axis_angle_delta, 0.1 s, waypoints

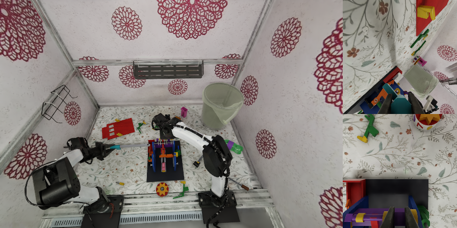R 348 -50 140, 41 1 -91, 3 -100 0, 14. L 299 306 98, 56 -63 -54, 70 2 71, 20. Camera -116 -46 884, 65 -3 -76, -4 -100 0

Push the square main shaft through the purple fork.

right position: -0.6 -0.2 0.4; rotation: 0.44 -0.89 -0.08 1.2; gripper: 0.0
left position: 0.0 0.0 0.0; rotation: 0.63 0.39 0.67 0.5; gripper: 0.0
